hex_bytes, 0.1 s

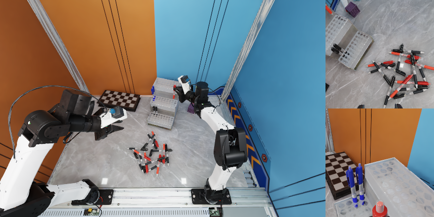R 79 572 639, -67 15 72, 72 -7 69, 10. L -171 474 314, 63 68 39, 26 29 -92, 28. Camera 878, 0 76 65, 100 0 0

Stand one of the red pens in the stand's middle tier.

7D1804814801811802FFF800800800800800800B47
